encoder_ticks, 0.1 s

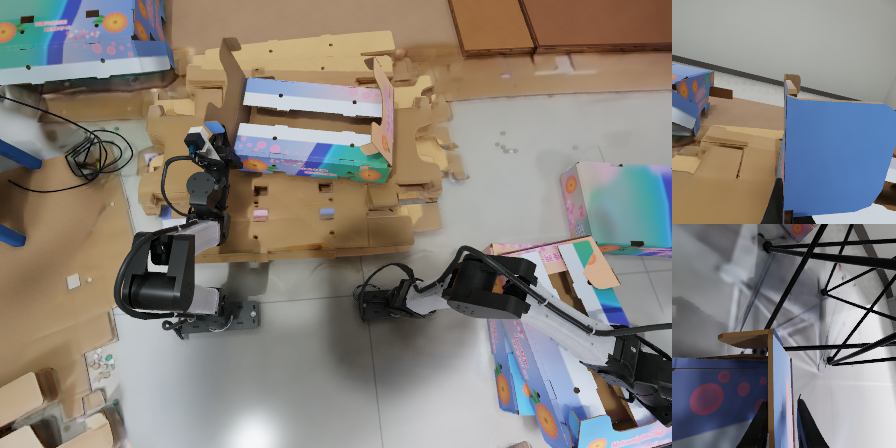R joints -121 101 84 -15 0 -53, -273 -683 241, -44 -72 -53, -73 -6 68, 19. L joints -8 84 24 68 -1 -14, 406 178 245, 98 -11 15, -14 -96 25, 3. Camera -151 -29 1017, 36 -6 -93, -8 -100 3
671,3201,2999,1879,2053,1440,19,1956,3007,2322,2826,2031,1888,3

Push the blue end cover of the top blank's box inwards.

671,3200,3003,1886,2053,1441,13,1956,3007,2322,2826,2031,1888,0
